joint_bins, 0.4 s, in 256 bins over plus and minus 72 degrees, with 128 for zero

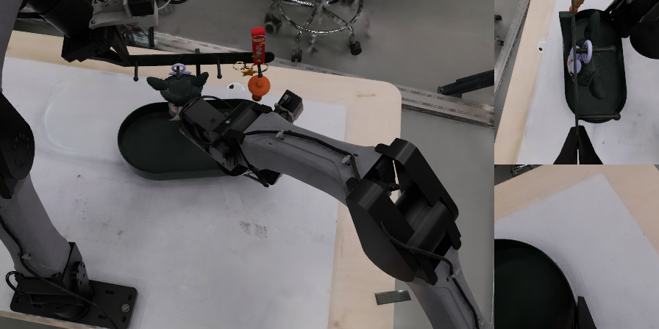R joints 59 131 104 -59 37 86, 312 26 53, 52 -27 -81, -46 -89 0, 6. L joints 7 105 108 -92 29 83, 343 278 228, 6 -46 -88, -97 -24 6, 3. Camera -87 7 827, 43 7 -90, 17 -99 0

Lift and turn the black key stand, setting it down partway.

128 129 119 140 126 124 0 128 124 111 141 128 125 0
